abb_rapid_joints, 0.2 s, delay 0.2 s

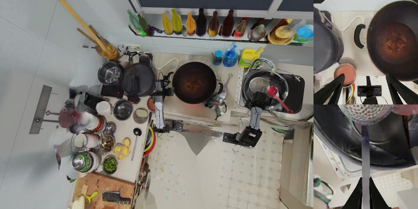R joints -10 88 58 -49 0 7, 292 -332 68, 18 -4 -98, -28 -96 -2, 15. L joints 12 78 98 -85 6 10, 273 320 295, 44 -2 -90, 0 -100 2, 92. Camera -16 -7 1622, 11 28 -95, 21 -95 -25
T_ROB_R: MoveAbsJ [-9.9,87.7,57.6,-49.2,0.1,6.6], vmax, fine, tool0;
T_ROB_R: g_MoveTo 15.1;
T_ROB_L: MoveAbsJ [12.3,77.6,97.7,-84.8,6.4,10.4], vmax, fine, tool0;
T_ROB_L: g_MoveTo 92.2;

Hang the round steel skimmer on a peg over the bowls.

T_ROB_R: MoveAbsJ [-9.8,86.0,63.8,-57.0,0.0,6.2], vmax, fine, tool0;
T_ROB_R: g_MoveTo 0.0;
